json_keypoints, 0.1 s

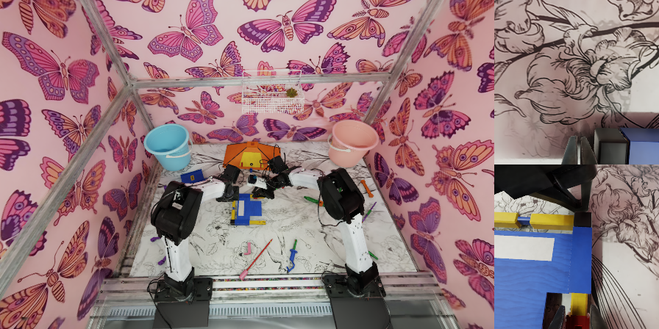R 381 37 33, -2 73 -68, 100 3 0, 17. L 381 157 17, 38 -1 -93, 0 -100 1, 2. Camera -118 65 872, 63 0 -78, -2 -100 -2
{"right": {"points": [383.0, -51.0, 114.4, 362.1, 36.5, 32.8, 399.4, 37.6, 32.9]}, "left": {"points": [336.2, 157.8, 128.0, 381.2, 145.7, 16.9, 381.2, 168.1, 16.7]}}

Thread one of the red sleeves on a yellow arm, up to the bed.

{"right": {"points": [382.8, -52.1, 102.6, 363.7, 32.9, 18.2, 399.8, 33.3, 18.1]}, "left": {"points": [336.1, 158.7, 128.8, 381.6, 147.8, 17.7, 381.3, 170.3, 17.7]}}
